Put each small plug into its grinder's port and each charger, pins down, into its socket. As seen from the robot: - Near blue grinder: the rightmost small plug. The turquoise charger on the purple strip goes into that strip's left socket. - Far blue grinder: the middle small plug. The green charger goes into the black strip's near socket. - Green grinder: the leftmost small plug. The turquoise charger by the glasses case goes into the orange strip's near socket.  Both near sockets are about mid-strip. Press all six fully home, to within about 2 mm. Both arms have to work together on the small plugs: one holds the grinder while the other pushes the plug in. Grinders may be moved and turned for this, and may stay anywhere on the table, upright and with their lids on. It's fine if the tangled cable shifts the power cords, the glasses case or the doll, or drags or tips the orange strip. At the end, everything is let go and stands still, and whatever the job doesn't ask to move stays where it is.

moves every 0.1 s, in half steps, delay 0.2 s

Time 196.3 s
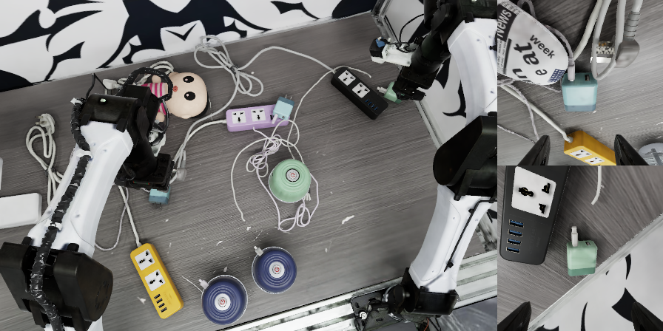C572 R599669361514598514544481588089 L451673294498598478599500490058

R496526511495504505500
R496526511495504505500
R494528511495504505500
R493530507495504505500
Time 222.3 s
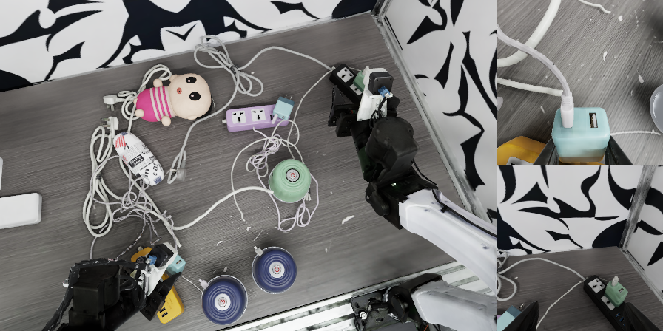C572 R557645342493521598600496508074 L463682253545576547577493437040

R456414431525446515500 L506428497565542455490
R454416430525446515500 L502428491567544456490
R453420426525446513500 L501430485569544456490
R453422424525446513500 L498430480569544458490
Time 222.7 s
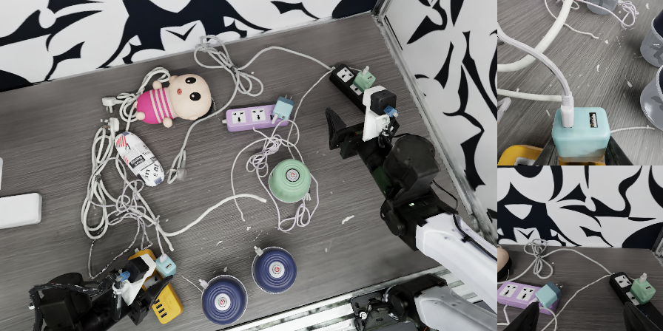C572 R550644330464520591593501537074 L459680252563554556571488431040

R455422423525446512500 L505434485564538471490
R457424423525446512500 L511434496556530483490
R458428422525444512500 L516438501549522492490
R458434421525444512500 L515446503537516493490
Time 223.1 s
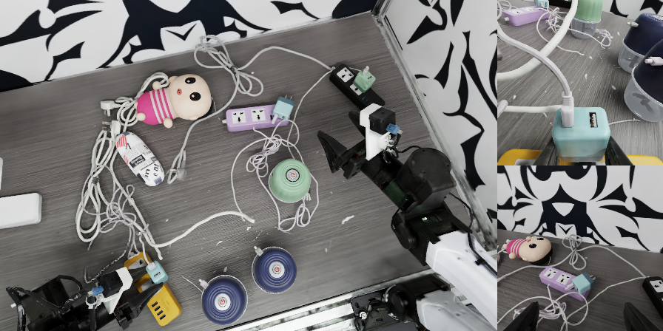C572 R544642319440519578579505560074 L456678249577534554561485422040

R462448428525444512500 L511454506529512494490
R465456434525444512500 L507456507527510493490
R476474448527446511500 L505462507521508494490
R480486459529444511500 L505472505515506493490
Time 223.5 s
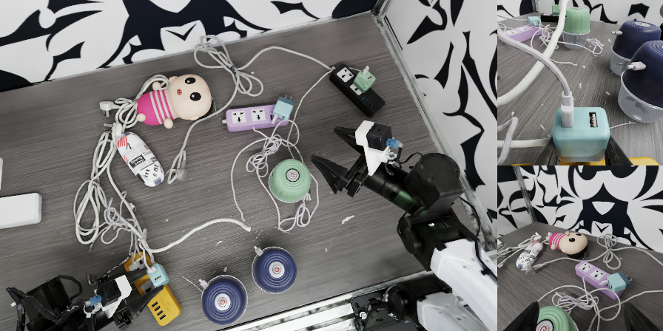C572 R538643308420517558560509580075 L457675249580527553556494418040

R486492468532448510500 L504484501507502495490
R487484474537452511500 L504492499
R490472480541458510500
R493456487543472510500 L502504498
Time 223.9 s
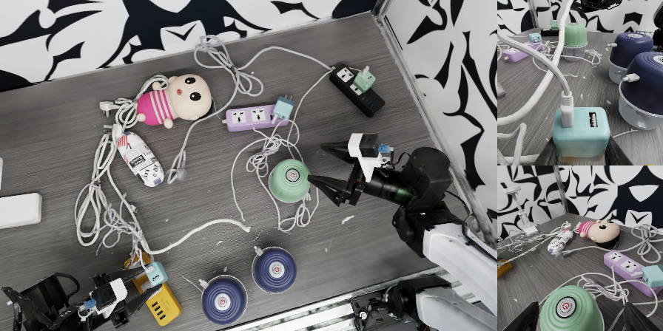C572 R536652303408516535537518591075 L458671250582521553554500416040

R495454493542478508500 L501506496
R496454499540482507500 L501506496
R499464504536484505500 L501506496
R500464508534486506500 L502506498
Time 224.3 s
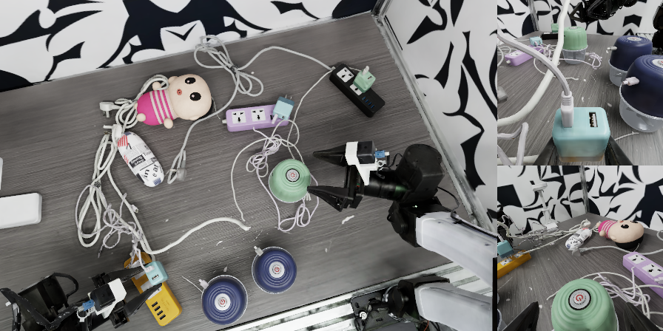C572 R534655300403512521523516596075 L458670250582520553554501416040

R500462512536486505500 L500504500
R498464513536488505500
R498466513533488504500
R499466515531492504500
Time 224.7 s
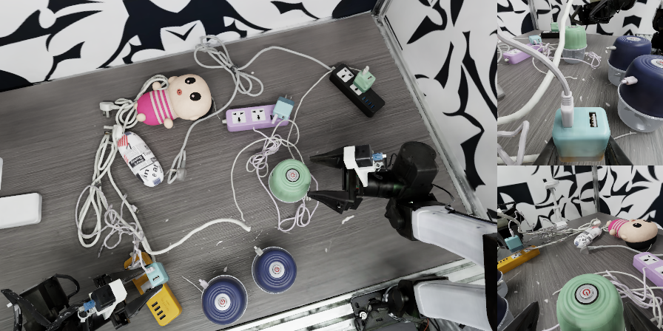C572 R534658298401509512513515598075 L458671249582520553555499416040

R501460516529496504500
R501460516527498503500
R501458518527500503500
R501458518527502503500
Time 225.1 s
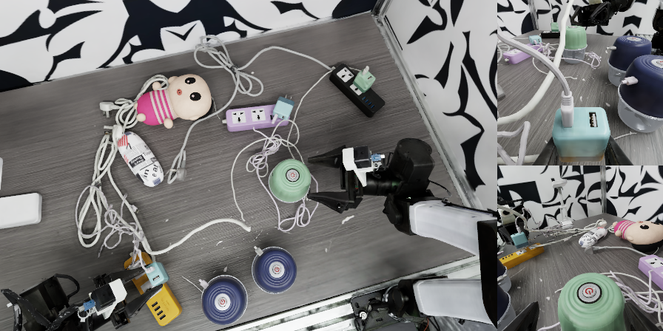C572 R534659297401508507508513599075 L458671249582520553555499416040

R501458518527502503500
R501462516525502501500
R500468512518502500500
R502478508513502502500
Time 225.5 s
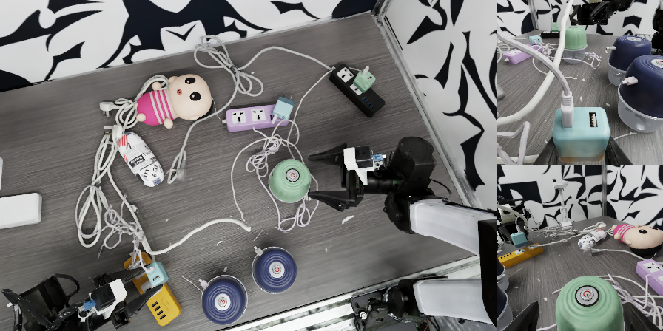C572 R534657298400507507508508599075 L458671249582520553555499416040

R500494502
hold
R500508500
R500510498492500500500
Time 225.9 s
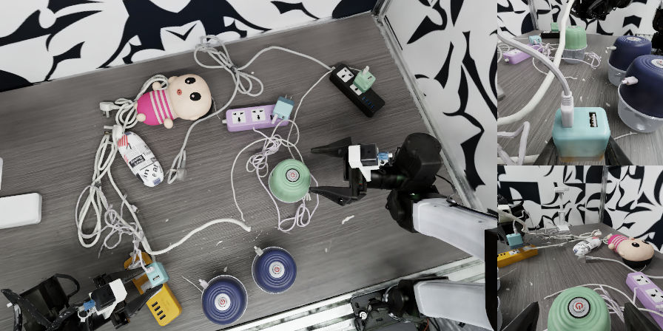C572 R534653300400505508508499600075 L458671249582520553555499416040

R500512498492500500500
R500510498494500499500
R500510498494500499500
R500506498
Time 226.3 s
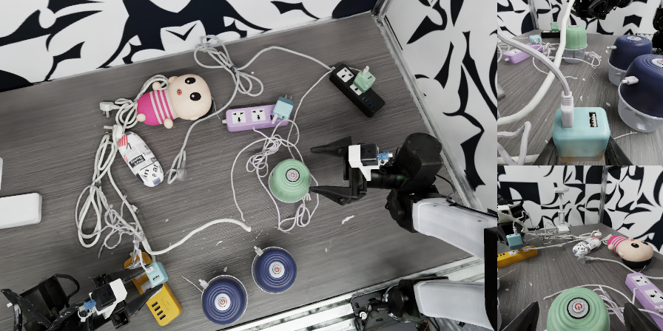C572 R534653300400505508508499600075 L458671249582520553555499416040

R500506498
R500504498
hold
hold
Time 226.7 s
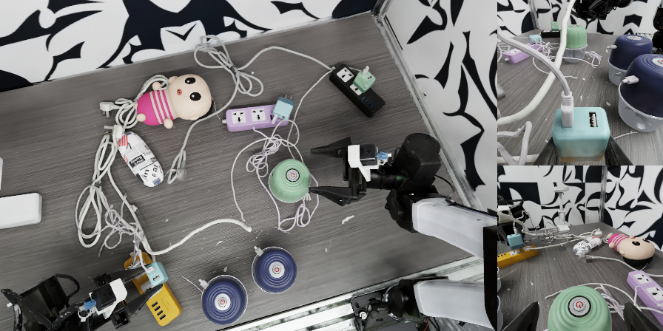C572 R534654300400506508508501600075 L458671249582521553555499416040

hold
hold
hold
L492502491500496502490
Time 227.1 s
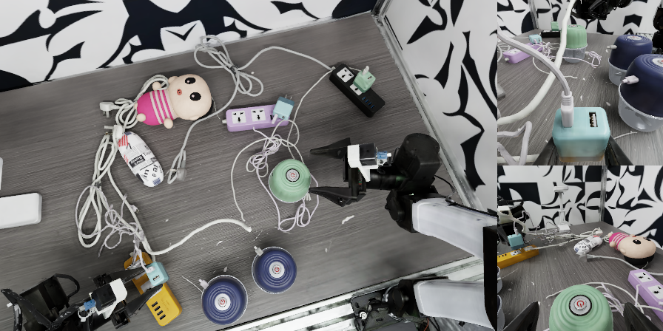C572 R534654299400506508508502600075 L458671249582521553555499416040

L488504482500494502490
L486504478498492502490
L486502478498492500490
L490502480498494500490
L492504481498494500490
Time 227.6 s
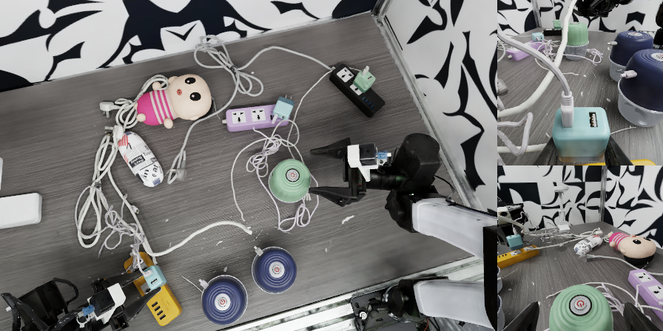C572 R534654299400506508508502600075 L456672247580522556557500418040

L492504481
L493506483498494500490
L495502487
L500500488
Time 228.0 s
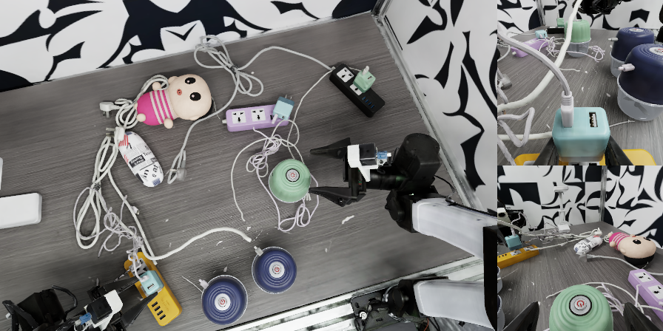C572 R534654299400506508508502600075 L455673245578522558559500420040

L500498492
L501498494
L501498494495498497490
L499498496495498497490
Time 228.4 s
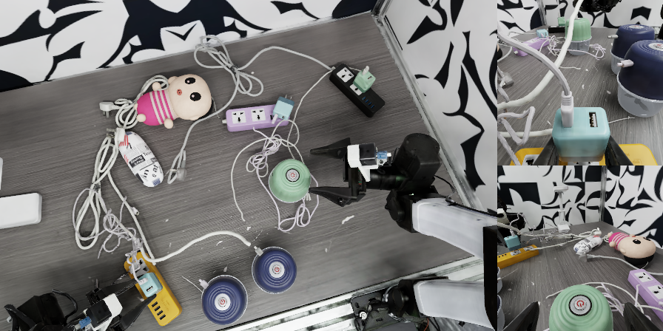C572 R534654300400506508508502600075 L454673244578523559560503420040

L499498496
hold
hold
hold
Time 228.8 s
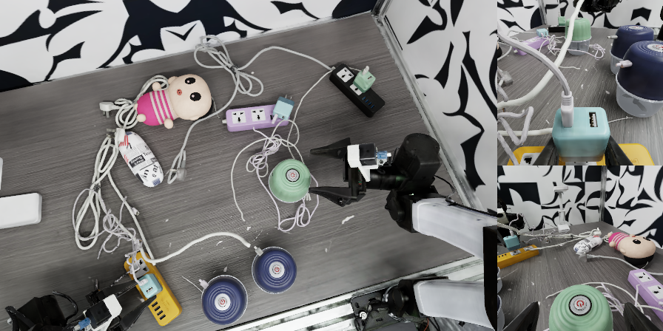C572 R534654300400506508508502600075 L454673244577523559560501420040

hold
hold
L498506500
L498512500
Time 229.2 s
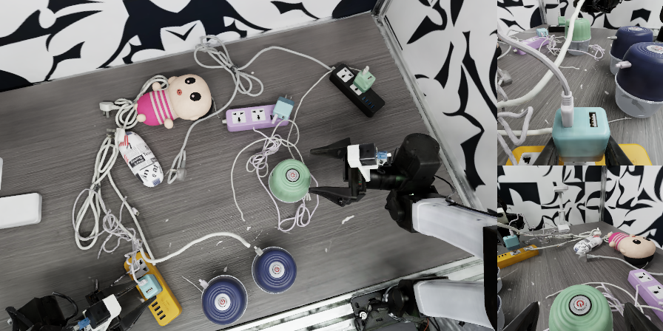C572 R534654300400506508508502600075 L454673243578523559560500420040

L496516501
L494516503
L494512503505500505490
L496506503507500505490
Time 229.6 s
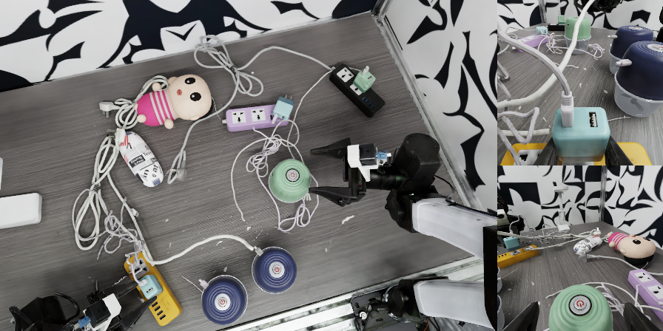C572 R534654300400506508508502600075 L454675243578522559561497421040

L496504503507500505490
L498504502505500505490
hold
hold
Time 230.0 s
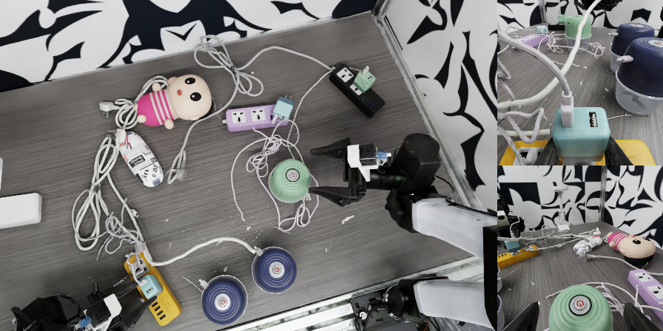C572 R534654300400506508508502600075 L454676243578522559561498420040

hold
hold
L504502497
L504500497
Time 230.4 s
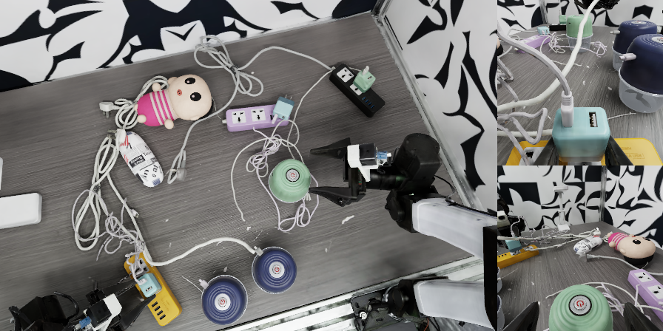C572 R534654300400506508508502600075 L453676244577523560561502421040

hold
hold
hold
hold
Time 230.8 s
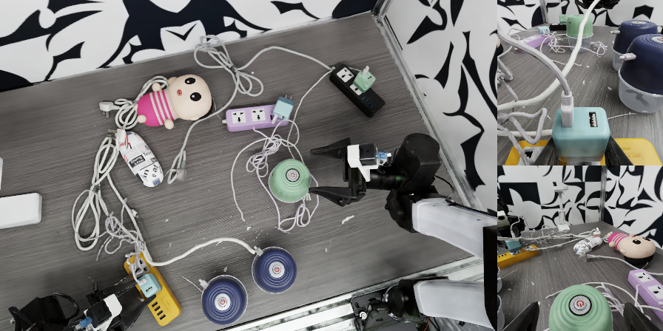C572 R534654300400506508508502600075 L453676244577523560561502421040

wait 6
L502500500
hold
hold
hold
hold
hold
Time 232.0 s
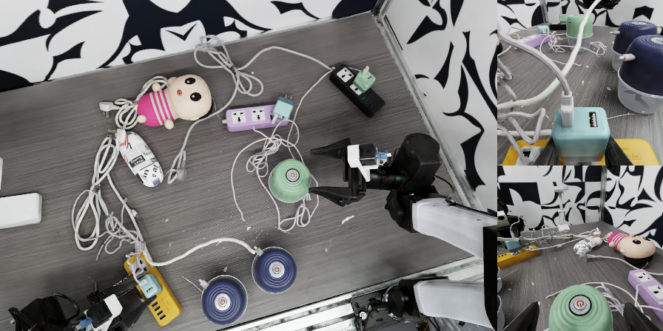C572 R534654300400506508508502600075 L454676244577523560561500421040

L500502500502500498490
L498502500500500492490
L500506500500500492490
L498506502
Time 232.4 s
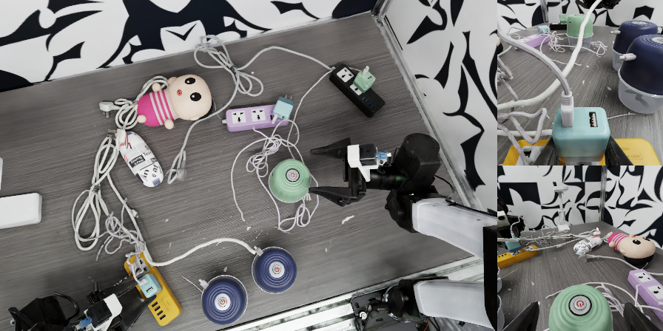C572 R534654300400506508508502600075 L454676244577523560561500421040

L495504505506500499490
L495510505
L496516503503502506490
L496522499500504510490
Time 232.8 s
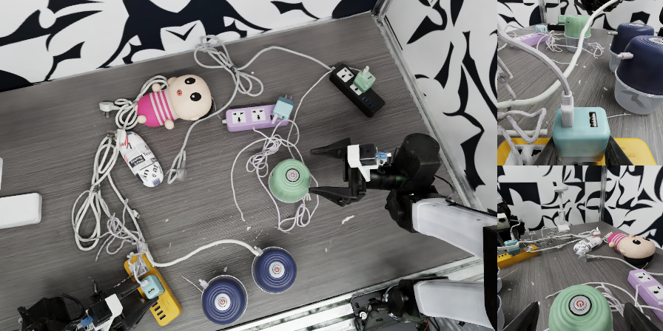C572 R534654300400506508508502600075 L455678243578521559561496421040

L497526496499504515490
L497528494496504513490
L499528494495506515490
L499528494495506515490
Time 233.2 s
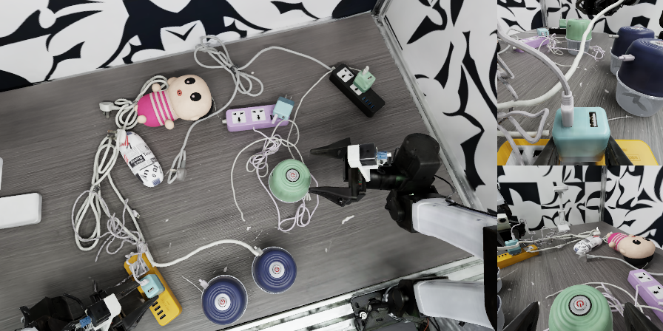C572 R534654300400506508508502600075 L454678243578518560561496421040

L497528494495506515490
L497526494495504515490
L497526494494504513490
L497526494494504513490
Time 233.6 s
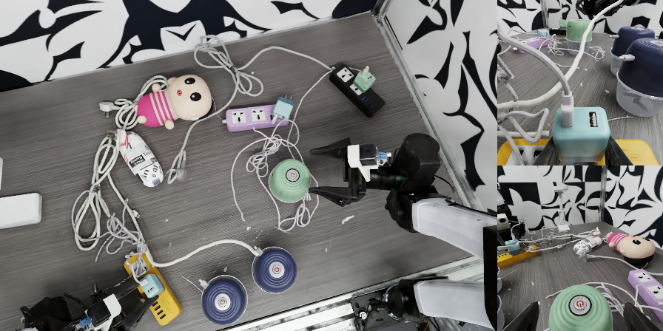C572 R534654300400506508508502600075 L454678243578517560561496421040

L497526494494504513490
L497526494492506514490
L498524492492506514490
L498524492492506514490
L499526494494506513490
L499526494492506514490
L499524494492506514490
L497524493492504514490
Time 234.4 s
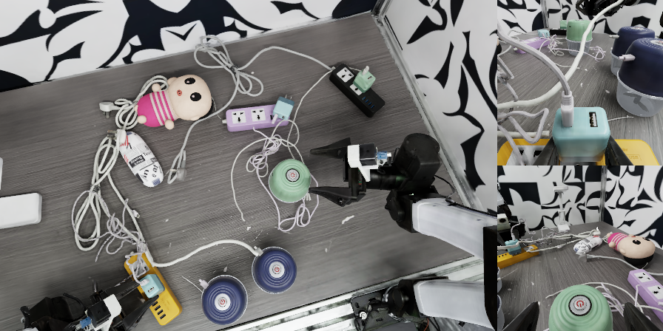C572 R534654300400506508508502600075 L454678244578517560561497421040

L497524493492504514490
L497514494492506514490
L499504496492506514490
L499494496492506514490
L500486498492504510490
L500476498492500500490
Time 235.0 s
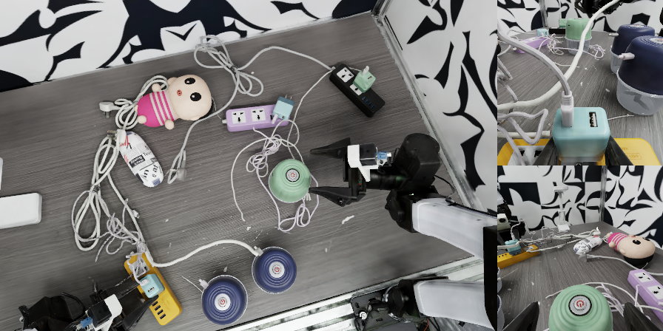C572 R534654300400506508508502600075 L454678244578518560561498421040

L502466502494498491490
L501468504497496484490
L499470506502494479490
L501472504502494479490
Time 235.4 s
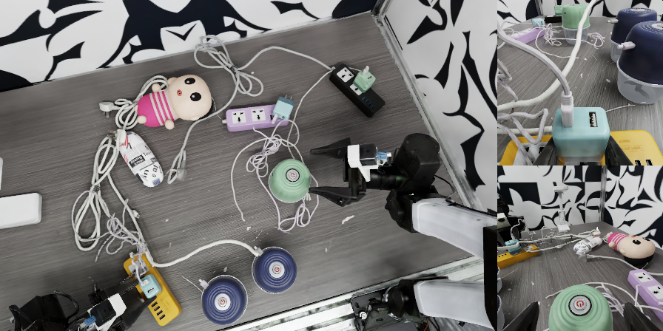C572 R534654300400506508508502600075 L453678243577528557559503419040

L503472506504494481490
L501468506507494482490
L501468506507494482490
L501468506507494482490
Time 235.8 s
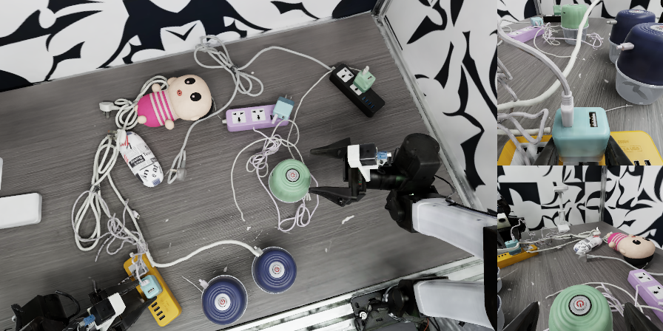C572 R534654300400506508508502600075 L454678243578528556558501419040

L501470506505492483490
L500474508506494487490
L499480506504494489490
L499486504503496493490
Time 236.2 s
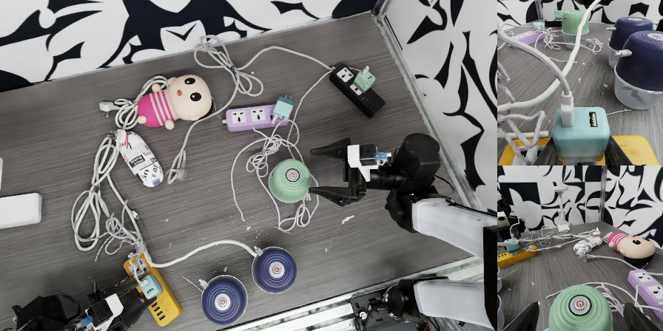C572 R534654300400506508508502600075 L454676243578524557559499419040

L498492502
hold
hold
hold
